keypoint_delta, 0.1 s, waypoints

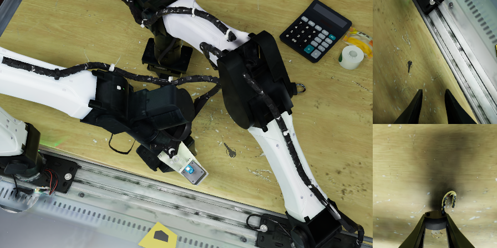R -49 825 536, -6 100 3, 97 6 -24, 32. L -6 774 302, 49 87 -9, -68 31 -67, 36. Camera 854, 0 90 44, 100 0 0

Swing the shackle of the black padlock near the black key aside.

R510516495548504480485496494 L517489496515501529524477518
